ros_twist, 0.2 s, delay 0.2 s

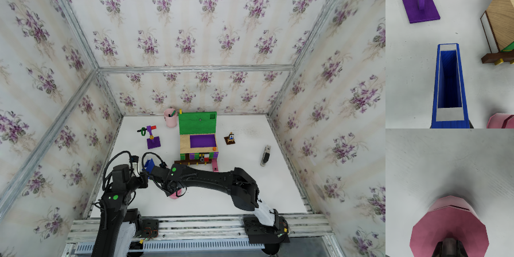R 171 139 79, 21 13 -97, 54 -84 0, 16. L 218 274 133, 70 -23 -67, -9 -97 24, 24. Camera -118 48 884, 64 -2 -77, -2 -100 0

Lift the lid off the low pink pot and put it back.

right_twist: {linear: {x: 0.001, y: 0.001, z: -0.002}, angular: {x: -0.01, y: 0.01, z: 0.00}}
right_gripper: {position: 0.000}
left_twist: {linear: {x: 0.000, y: 0.000, z: 0.000}, angular: {x: 0.00, y: 0.00, z: 0.00}}
left_gripper: {position: 0.000}
